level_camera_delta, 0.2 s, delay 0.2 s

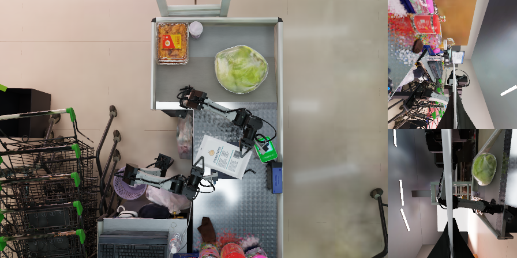R 13 1621 -114, 34 0 94, 0 100 0, 2. L 216 1619 -98, -35 0 -94, 0 -100 0, 2. Camera 1976, -2 100 2, 100 2 0

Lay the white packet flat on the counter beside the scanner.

R501499499500501502498 L502502499501499501498
